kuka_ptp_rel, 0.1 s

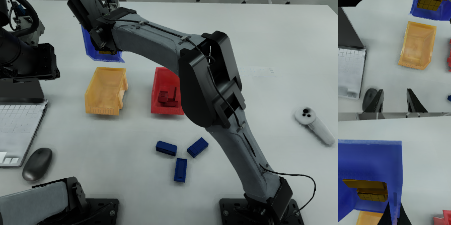R joints 49 136 129 -36 35 33, 479 166 195, 82 7 -56, 4 -100 -6, 7. L joints 15 67 72 -65 3 6, 270 291 240, 49 7 -87, 14 -99 0, 36. Camera -77 1 567, 58 0 -81, 0 -100 0

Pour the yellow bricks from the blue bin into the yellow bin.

R: PTP_REL {A1 0.57, A2 -2.43, A3 -6.49, A4 7.50, A5 2.16, A6 -1.80}
R: GRIP(0.0)
L: GRIP(36.1)
